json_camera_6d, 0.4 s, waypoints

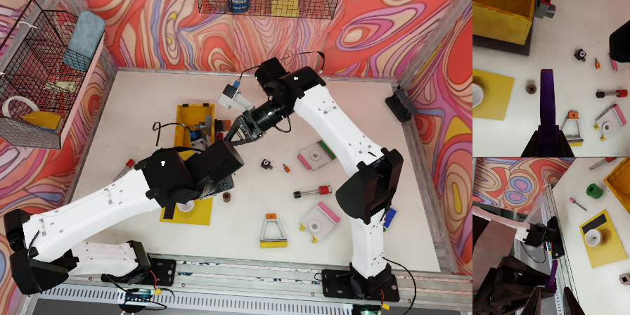R -20 -36 691, -81 54 22, 20 -9 98, 20. L -43 50 696, 22 0 98, 93 -29 -21, 16. Camera 853, 0 -48 -88
{"right": {"position": [-0.020, -0.036, 0.691], "rotation": [-0.547, -0.836, 0.036, 0.202, -0.090, 0.975], "gripper": 0.020}, "left": {"position": [-0.043, 0.050, 0.696], "rotation": [-0.283, -0.957, 0.066, 0.934, -0.291, -0.207], "gripper": 0.016}}

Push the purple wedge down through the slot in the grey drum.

{"right": {"position": [-0.027, -0.025, 0.692], "rotation": [-0.556, -0.829, 0.055, 0.224, -0.085, 0.971], "gripper": 0.019}, "left": {"position": [-0.041, 0.026, 0.693], "rotation": [-0.320, -0.948, 0.003, 0.921, -0.311, -0.236], "gripper": 0.000}}
